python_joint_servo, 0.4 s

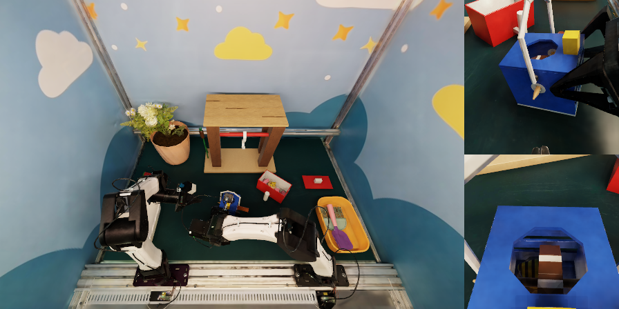R joints 77 123 90 -53 53 89, 233 57 91, 78 -18 -60, -24 -97 -2, 74. L joints 9 96 52 -55 68 101, 261 181 128, 5 -93 -38, -100 -5 0, 0. Camera -105 57 884, 64 -2 -77, 0 -100 2
right.servo_j([1.342, 2.150, 1.563, -0.932, 0.917, 1.554])
right.gripper.move(0.074)
left.servo_j([0.148, 1.684, 0.913, -0.956, 1.191, 1.756])
left.gripper.move(0.000)

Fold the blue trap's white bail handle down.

right.servo_j([1.379, 2.249, 1.574, -0.764, 1.075, 1.455])
right.gripper.move(0.057)
